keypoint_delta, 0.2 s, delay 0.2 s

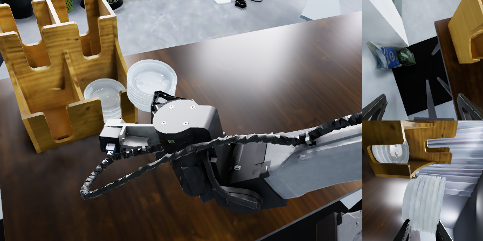R 1 387 377, -32 24 92, -6 -97 23, 34. L -421 240 280, -13 87 47, 98 3 21, 93. Camera 554, 7 75 66, 99 -10 0

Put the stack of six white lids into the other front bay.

R460484474492495499489503496 L500500500
